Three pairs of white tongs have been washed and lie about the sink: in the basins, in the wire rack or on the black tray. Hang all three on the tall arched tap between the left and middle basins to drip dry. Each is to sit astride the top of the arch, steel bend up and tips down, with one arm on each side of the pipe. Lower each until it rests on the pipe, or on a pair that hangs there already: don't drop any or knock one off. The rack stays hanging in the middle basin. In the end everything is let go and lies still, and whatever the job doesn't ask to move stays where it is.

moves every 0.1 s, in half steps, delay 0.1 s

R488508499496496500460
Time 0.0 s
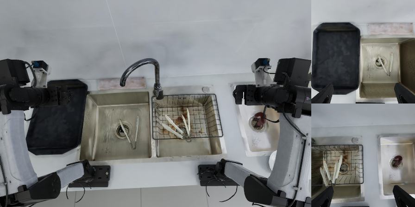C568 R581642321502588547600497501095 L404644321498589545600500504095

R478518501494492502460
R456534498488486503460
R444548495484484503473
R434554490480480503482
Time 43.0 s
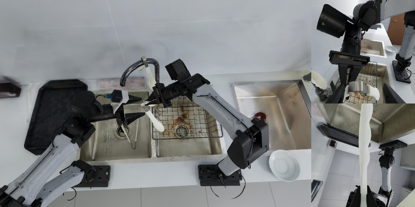C568 R485662320417551479537524410008 L487643309596516522523494403060

R500478494506498504493 L509488515504494498500
R500480494504498504493 L507484512506494498500
R500482494 L503484512506494498500
R500484494 L501484512506494498500
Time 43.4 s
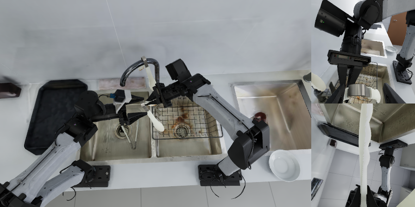C568 R485662320416551480537524410008 L488644310596516522523494403060

R500482494 L499484512506494498500
R500482494 L499484512504494498500
R500482494 L499484510504494498500
R500482494 L499484510504494498500
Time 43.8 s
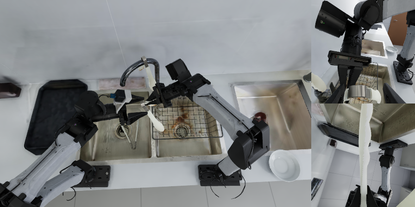C568 R485662320416551480537524410008 L488644310596516523524494403060

R500484494 L499484510504496498500
R500484494 L499484510504496498500
R500486496 L500484508504496498500
R498490496 L500484508504496498500
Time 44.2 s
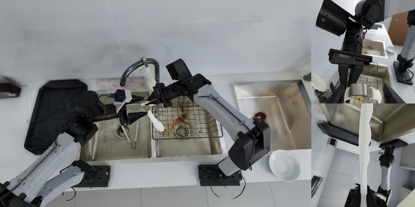C568 R485660319416550480537525410008 L488644310596516523524494403060

R498492498 L498484508504496498500
R498492498 L498484508506496498500
R498492498 L500484508506496498500
R498492498 L500484508506496498500
R498492498 L498484508506496498500
R498492498 L498484508504496498500
R500494498 L498484508504496498500
R500494498 L498484508504496498500
R500494498 L500484508504496498500
R500496498 L500484508504496498500
L500484508504496498500
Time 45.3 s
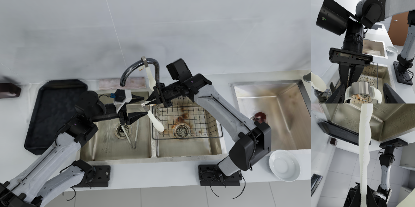C568 R485660319416550480537526411008 L488644310596516523524494403060

L498484508506496498500
L495482510
L493478512504498498500
L496482508
